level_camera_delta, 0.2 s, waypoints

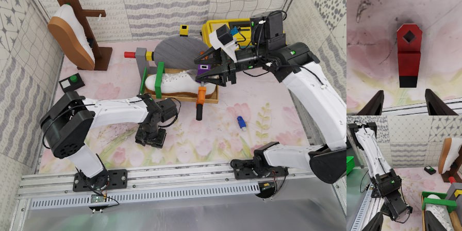R 66 455 394, -96 26 -4, -3 1 100, 58. L -102 799 303, -6 99 -12, 97 3 -23, 57. Camera 833, -2 88 48, 100 2 0

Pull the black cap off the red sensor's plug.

R500500500500500500501 L506509506503500497501
